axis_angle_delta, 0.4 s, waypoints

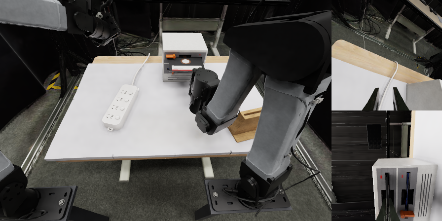R 389 -209 126, 98 -22 -3, -3 1 -100, 3. L 532 121 195, 86 -9 -51, 18 -87 46, 21. Camera -70 -50 465, 63 -5 -78, -5 -100 2

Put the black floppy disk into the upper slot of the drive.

right position: 1.4 0.0 0.0; rotation: -0.11 -0.69 0.72 0.7; gripper: 0.0
left position: 0.0 0.0 0.0; gripper: 2.2
